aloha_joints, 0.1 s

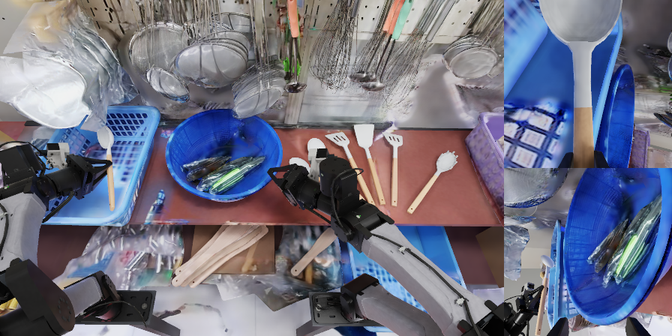R joints 28 54 37 -8 -16 67, 268 -109 212, 64 66 -40, -8 -46 -88, 45. L joints 29 65 47 -31 51 -36, 307 335 192, 73 -47 -49, 29 -43 85, 16. Camera -119 -38 825, 56 -1 -83, 1 -100 2
[0.502, 1.138, 0.822, -0.535, 0.887, -0.631, 0.17, 0.486, 0.941, 0.649, -0.135, -0.278, 1.168, 0.49]

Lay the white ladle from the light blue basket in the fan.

[0.485, 1.010, 0.837, -0.761, 0.933, -0.688, 0.00, 0.705, 0.938, 0.568, 0.159, -0.041, 1.468, 0.50]
